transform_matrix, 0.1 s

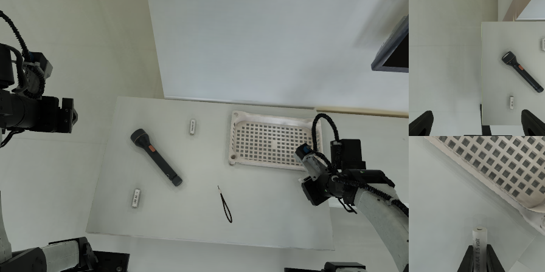R 251 -262 58, 28 20 -94, 58 -82 0, 13. L 271 358 305, 47 1 -88, 2 -100 0, 94. Camera -45 18 874, 46 2 -89, 8 -100 2
right matrix: 0.768 0.576 0.279 0.251 0.540 -0.817 0.200 -0.262 0.344 -0.003 -0.939 0.058; gripper: 0.013
left matrix: 0.884 0.015 0.467 0.271 0.014 -1.000 0.006 0.358 0.467 0.001 -0.884 0.305; gripper: 0.094

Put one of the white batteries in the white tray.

right matrix: 0.773 0.576 0.265 0.248 0.541 -0.817 0.199 -0.263 0.332 -0.011 -0.943 0.071; gripper: 0.008
